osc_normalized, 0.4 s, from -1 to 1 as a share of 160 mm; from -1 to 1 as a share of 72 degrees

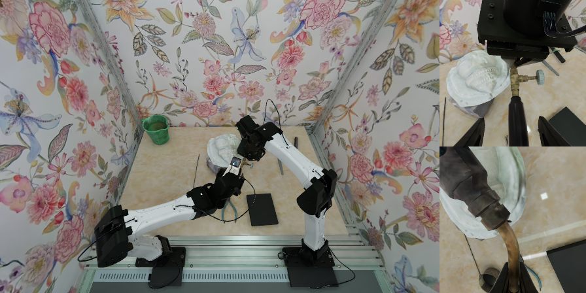R 375 -59 221, 33 10 -94, -37 -90 -23, 10. L 269 -2 243, 82 -39 -41, -45 -89 -6, 54. Camera -133 61 901, 64 0 -77, 0 -100 0

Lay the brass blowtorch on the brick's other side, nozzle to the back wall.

[-0.001, -0.002, 0.005, -0.002, 0.000, 0.000, 1.00, 0.000, 0.000, 0.000, 0.000, 0.000, 0.000, -0.19]
